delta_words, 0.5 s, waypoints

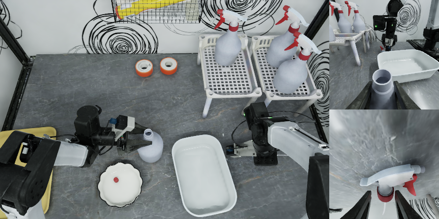R 335 812 293, 37 93 5, 7 -8 99, 42. L -47 720 318, 100 8 3, 3 0 -100, 36. Camera 845, 0 87 50, 100 0 0

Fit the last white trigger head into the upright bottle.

R right 7 down 11 away 4 tipaway 0 open 1 L tipaway 0 close 6
